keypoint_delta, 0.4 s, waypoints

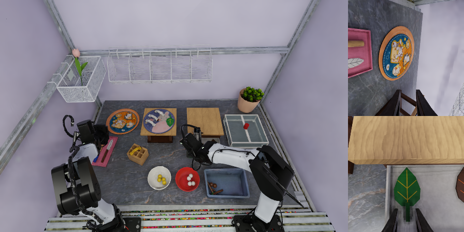R 106 815 458, 3 78 62, 100 -2 -3, 24. L -372 746 540, -1 55 84, -2 -84 55, 22. Camera 887, -1 77 64, 100 1 0

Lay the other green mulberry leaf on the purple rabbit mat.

R502510500496504497505504496 L500500500500496502500504497
